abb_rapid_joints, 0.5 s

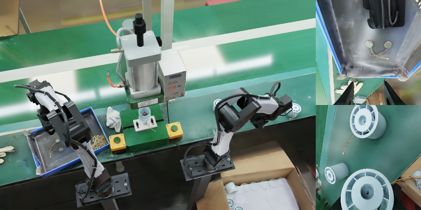R joints -74 90 53 -46 -31 -7, 162 -473 82, 52 4 -85, -76 -43 -49, 51. L joints 25 104 83 -68 -14 98, 291 413 122, -8 23 -97, -95 -31 1, 42. Camera -453 118 1215, 56 -14 -82, -25 -97 0
T_ROB_R: MoveAbsJ [-73.5,89.9,53.0,-46.0,-30.6,-7.3], vmax, fine, tool0;
T_ROB_R: g_MoveTo 51.5;
T_ROB_L: MoveAbsJ [25.3,104.1,83.5,-68.3,-13.6,97.9], vmax, fine, tool0;
T_ROB_L: g_MoveTo 41.9;

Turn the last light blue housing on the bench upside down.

T_ROB_R: MoveAbsJ [-83.1,103.4,64.5,-44.9,-43.4,-42.0], vmax, fine, tool0;
T_ROB_R: g_MoveTo 10.9;
T_ROB_L: g_MoveTo 41.8;
